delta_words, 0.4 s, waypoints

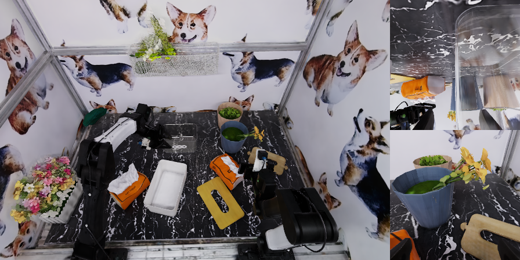R 250 767 482, 3 21 98, 100 4 -3, 93. L -130 783 587, 70 71 5, -2 -5 100, 50. Camera 882, -1 76 65, 100 1 0

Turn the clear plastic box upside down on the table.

R right 0 L left 1 up 1 away 1 tipaway 1 close 50
